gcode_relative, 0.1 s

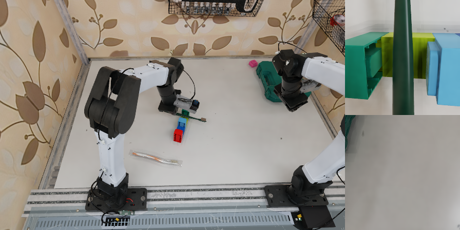R 319 -347 123, 12 -41 -90, -96 -28 0, 58. L 328 105 68, 5 -20 -98, -94 31 -11, 13. Camera -175 122 748, 58 -1 -81, -2 -100 0

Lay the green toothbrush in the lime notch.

T1 G91 G1 X0.0 Y0.0 Z0.0 A0.0 B0.0 C0.0 S58.9
T2 G91 G1 X0.1 Y-0.2 Z-1.7 A0.0 B0.0 C0.0 S0.0
